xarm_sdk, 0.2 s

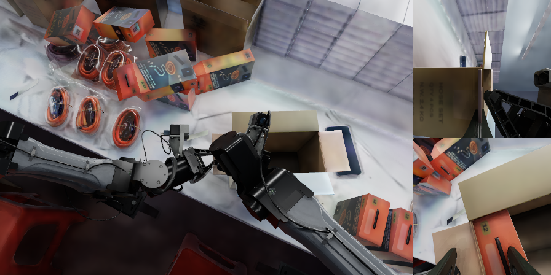R 223 17 191, 58 30 -76, 19 -95 -23, 61. L 193 55 179, 79 -60 -12, 6 -12 99, 2. Camera 2 -2 805, 32 15 -93, 43 -90 0
right.set_servo_cartesian([222.8, 16.9, 190.6, -163.1, -37.4, 0.7])
right.set_gripper_position(562)
left.set_servo_cartesian([192.6, 55.0, 178.9, 97.2, -3.4, 52.1])
left.set_gripper_position(17)

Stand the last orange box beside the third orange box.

right.set_servo_cartesian([221.9, 13.0, 179.6, -164.1, -37.7, 0.5])
right.set_gripper_position(556)
left.set_servo_cartesian([192.7, 55.1, 179.0, 97.2, -3.4, 52.1])
left.set_gripper_position(0)
